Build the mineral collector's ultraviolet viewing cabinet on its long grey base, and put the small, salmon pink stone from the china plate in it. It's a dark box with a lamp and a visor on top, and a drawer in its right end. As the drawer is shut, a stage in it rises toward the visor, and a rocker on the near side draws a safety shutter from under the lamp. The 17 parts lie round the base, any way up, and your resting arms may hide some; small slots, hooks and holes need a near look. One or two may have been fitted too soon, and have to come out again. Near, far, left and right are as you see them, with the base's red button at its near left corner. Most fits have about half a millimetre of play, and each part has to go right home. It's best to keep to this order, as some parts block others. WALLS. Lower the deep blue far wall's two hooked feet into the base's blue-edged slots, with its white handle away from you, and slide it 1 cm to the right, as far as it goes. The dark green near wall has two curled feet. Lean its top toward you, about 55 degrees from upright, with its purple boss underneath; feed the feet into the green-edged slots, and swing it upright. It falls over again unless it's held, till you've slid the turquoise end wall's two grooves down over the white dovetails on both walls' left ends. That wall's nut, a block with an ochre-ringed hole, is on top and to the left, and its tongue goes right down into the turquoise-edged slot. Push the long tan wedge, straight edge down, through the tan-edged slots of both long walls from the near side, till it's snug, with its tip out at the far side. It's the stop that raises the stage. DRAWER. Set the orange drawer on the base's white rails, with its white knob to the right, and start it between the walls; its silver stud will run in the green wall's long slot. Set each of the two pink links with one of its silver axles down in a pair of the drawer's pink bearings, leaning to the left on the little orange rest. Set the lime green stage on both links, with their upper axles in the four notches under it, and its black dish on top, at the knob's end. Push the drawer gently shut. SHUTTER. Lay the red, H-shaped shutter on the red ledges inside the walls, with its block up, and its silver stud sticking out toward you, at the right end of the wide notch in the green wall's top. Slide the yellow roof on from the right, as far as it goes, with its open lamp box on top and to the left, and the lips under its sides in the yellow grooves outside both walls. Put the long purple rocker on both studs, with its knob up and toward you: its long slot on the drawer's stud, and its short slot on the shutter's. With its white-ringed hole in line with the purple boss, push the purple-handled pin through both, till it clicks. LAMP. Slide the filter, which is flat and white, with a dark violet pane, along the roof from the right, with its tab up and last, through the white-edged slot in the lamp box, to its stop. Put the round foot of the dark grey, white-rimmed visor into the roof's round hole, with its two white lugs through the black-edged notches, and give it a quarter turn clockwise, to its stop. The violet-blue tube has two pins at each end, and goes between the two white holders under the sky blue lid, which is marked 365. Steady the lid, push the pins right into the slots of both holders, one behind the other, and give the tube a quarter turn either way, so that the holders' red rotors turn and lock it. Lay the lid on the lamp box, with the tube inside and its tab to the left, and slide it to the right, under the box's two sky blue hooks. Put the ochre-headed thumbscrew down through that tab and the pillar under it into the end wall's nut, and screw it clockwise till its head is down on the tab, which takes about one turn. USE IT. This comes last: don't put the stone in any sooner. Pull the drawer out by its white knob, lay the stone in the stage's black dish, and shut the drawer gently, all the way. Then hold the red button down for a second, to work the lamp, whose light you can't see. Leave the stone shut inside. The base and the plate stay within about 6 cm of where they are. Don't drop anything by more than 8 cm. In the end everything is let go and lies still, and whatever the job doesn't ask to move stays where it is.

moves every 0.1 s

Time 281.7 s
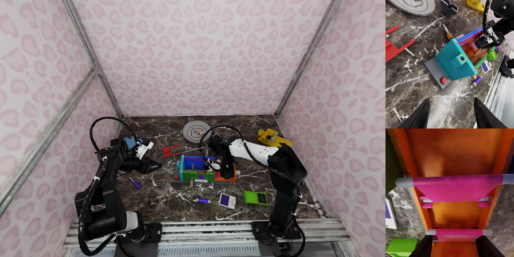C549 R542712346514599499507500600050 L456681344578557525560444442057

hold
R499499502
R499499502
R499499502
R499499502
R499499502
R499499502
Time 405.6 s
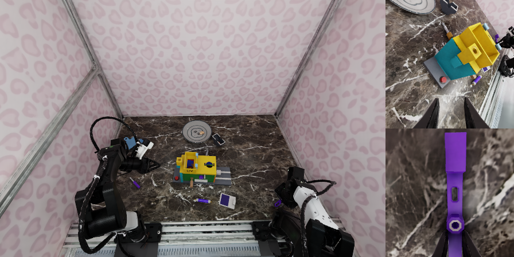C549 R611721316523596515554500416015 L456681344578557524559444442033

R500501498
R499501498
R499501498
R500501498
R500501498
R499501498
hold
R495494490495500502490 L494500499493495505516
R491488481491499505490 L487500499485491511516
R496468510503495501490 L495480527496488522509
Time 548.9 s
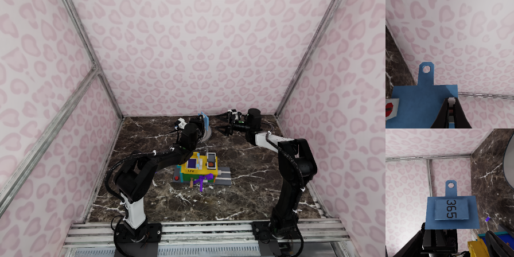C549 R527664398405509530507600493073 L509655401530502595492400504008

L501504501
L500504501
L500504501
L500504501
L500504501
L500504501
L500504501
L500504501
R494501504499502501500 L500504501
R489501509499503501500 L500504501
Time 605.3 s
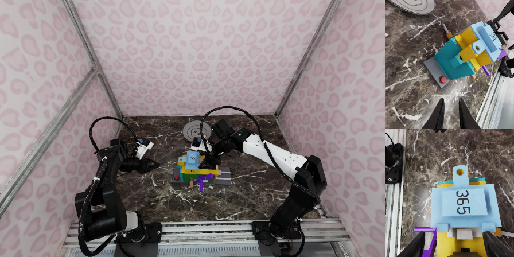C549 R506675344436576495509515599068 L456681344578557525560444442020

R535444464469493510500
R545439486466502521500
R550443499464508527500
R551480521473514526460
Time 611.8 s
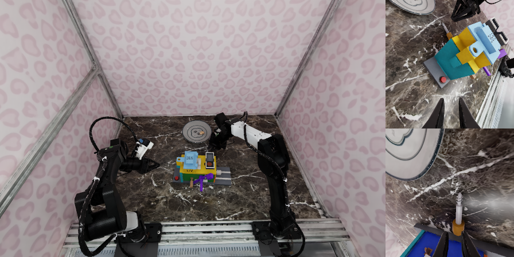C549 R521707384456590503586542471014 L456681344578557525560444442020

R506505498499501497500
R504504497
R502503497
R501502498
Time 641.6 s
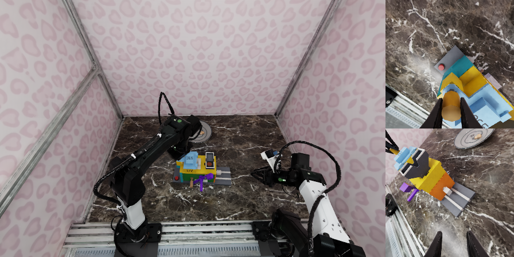C549 R566682334428554544568545558027 L480675350488598513575500567023

L504500505501532501500
L504501504501535500500
L504501503502535499500
L504501502502535498500
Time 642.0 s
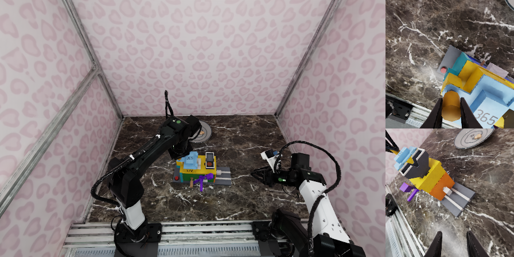C549 R566682334428554544568545558027 L481675351491598515592502540023

L504501502502534498500
L504501502501534498500
L504501502501534497500
L504501501501534497500
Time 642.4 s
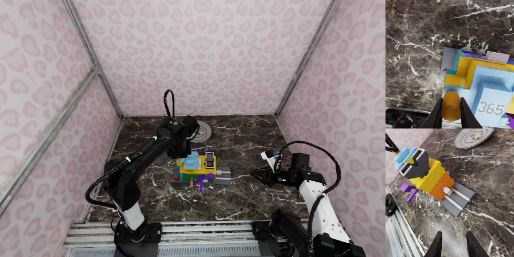C549 R566682334428554544568545558027 L481675351495598517599503514023

L504502501501534497500
L504502500501534498500
L504502500501534498500
L504502499501534497500
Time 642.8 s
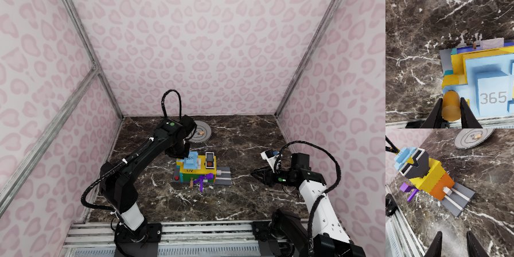C549 R566682334428554544568545558027 L481675350501599517598503479023

L504502499500534497500
L504502499500534497500
L504503498500535498500
L503503498501535498500
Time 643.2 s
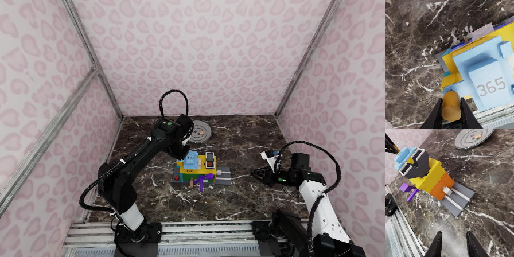C549 R566682334428554544568545558027 L481675350506599515587502450023

L503503497501534497500
L502503497500534497500
L502503497500534497500
L502503497500534498500
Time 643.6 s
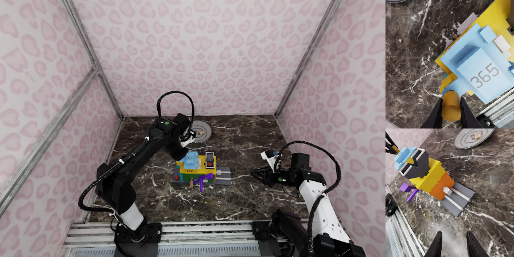C549 R566682334428554544568545558027 L481675350511599512567502426023

L502503496500534498500
L502503496500534498500
L502503496499534498500
L501503496499534499500
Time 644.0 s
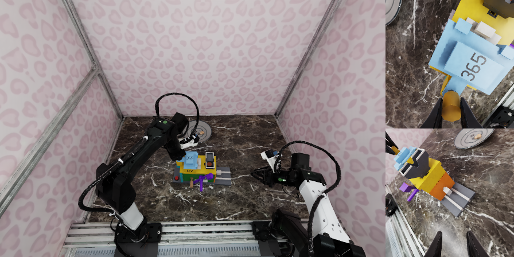C549 R566682334428554544568545558027 L481675350514599510545502411023

L501503496498534499500
L501504496498534499500
L501504496498534499500
L500503496498533499500
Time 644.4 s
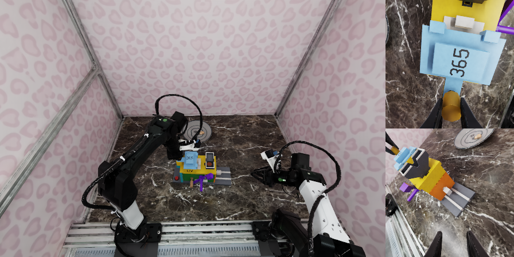C549 R566682334428554544568545558027 L481675350516599504511503401023

L500503496497533499500
L500503495497533499500
L499503495497533499500
L499503495497533499500
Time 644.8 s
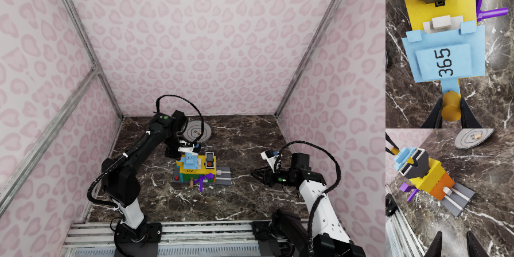C549 R566682334428554544568545558027 L481675350515599500484502401023

L499503496497530499500
L500503497497527499500
L500503499498519499500
L501503500498513499500
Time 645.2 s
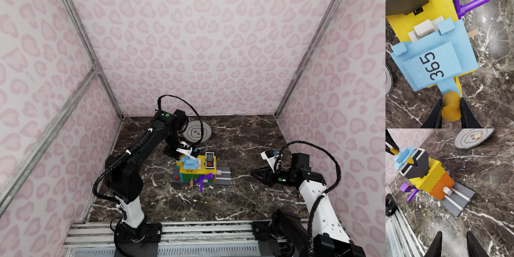C549 R566682334428554544568545558027 L481675350514599495458501409023

L501503500498507498500
L501503500498504498500
L501503500498502498500
L501503500497501498500
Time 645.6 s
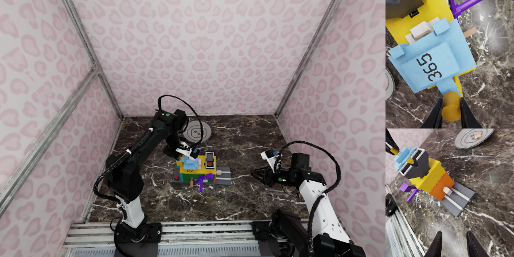C549 R566682334428554544568545558027 L481675350514599494454501411023

L501503500497500498500
L501503500
L501503499
L501503499
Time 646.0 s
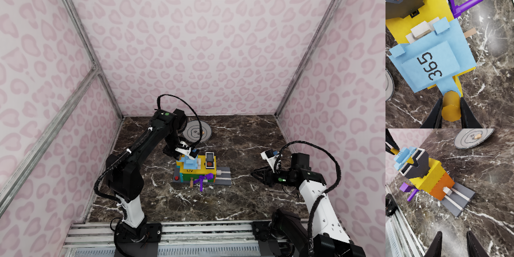C549 R566682334428554544568545558027 L481675350515599493454501411023

L501503499
L502503499
L502503499
L501503499
L501503499
L501503499499500500514
L501503499499500500510
L501501500500500500505
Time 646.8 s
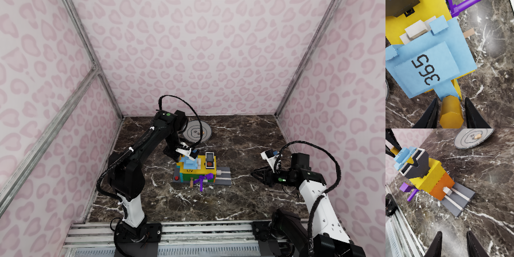C549 R566682334428554544568545558027 L481678350514598489454497411035

L501494501503500499500
L501492501504500499500
L501492501504500499500
L501492502504500499500
L502492505504485499500
L503492509503470499500
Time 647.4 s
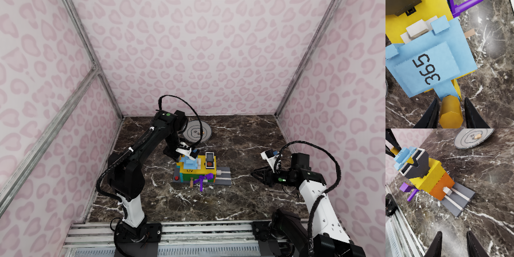C549 R566682334428554544568545558027 L481677350515598491459498409034

L503493509503460499500
L503495508502457499500
L501498506501456499500
L500499506502456500500
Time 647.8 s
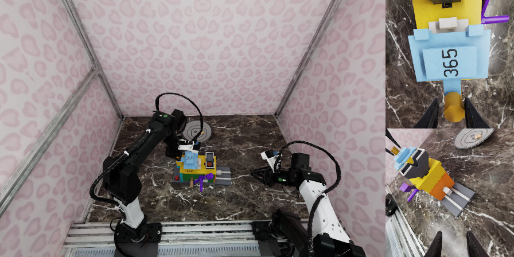C549 R566682334428554544568545558027 L481675350518598498496498400034

L499500506502456500500
L499500507502455501500
L499500508502455501500
L499500509502455501500
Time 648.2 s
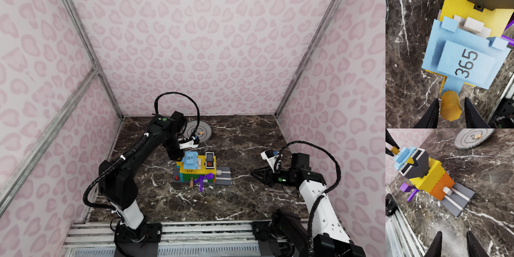C549 R566682334428554544568545558027 L481675350516599503536497407034

L498500508502455501500
L497500507503455501500
L496499507503455501500
L496499507504455501500
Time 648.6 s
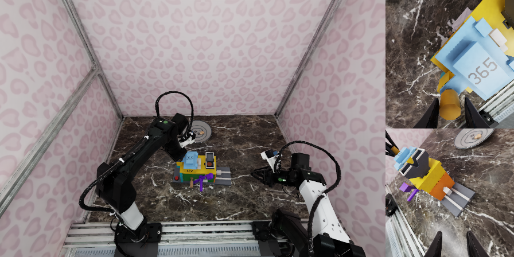C549 R566682334428554544568545558027 L480676349513599507567497426034

L496499508504455501500
L496500507504455501500
L496500506504455501500
L495500507504455502500
